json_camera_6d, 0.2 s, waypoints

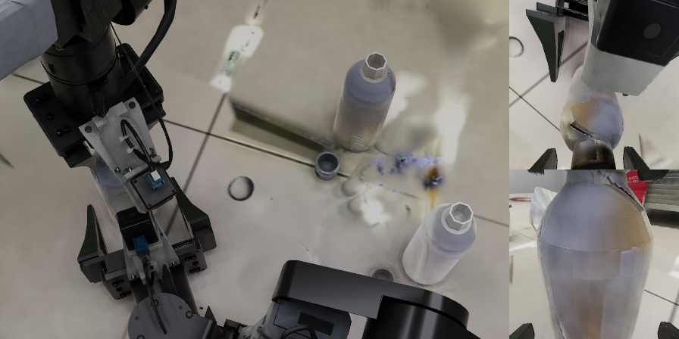R -128 35 760, -33 -84 44, 94 -31 12, 89. L -137 -24 674, -1 45 89, -82 50 -27, 48. Camera 751, 0 -42 -91
{"right": {"position": [-0.128, 0.035, 0.760], "rotation": [-0.036, -0.452, -0.891, 0.943, -0.311, 0.120], "gripper": 0.089}, "left": {"position": [-0.137, -0.024, 0.674], "rotation": [0.566, 0.738, -0.367, -0.825, 0.500, -0.266], "gripper": 0.048}}

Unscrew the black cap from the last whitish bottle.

{"right": {"position": [-0.134, 0.025, 0.758], "rotation": [-0.034, -0.442, -0.896, 0.942, -0.314, 0.119], "gripper": 0.089}, "left": {"position": [-0.138, -0.021, 0.670], "rotation": [0.554, 0.752, -0.358, -0.832, 0.495, -0.249], "gripper": 0.048}}
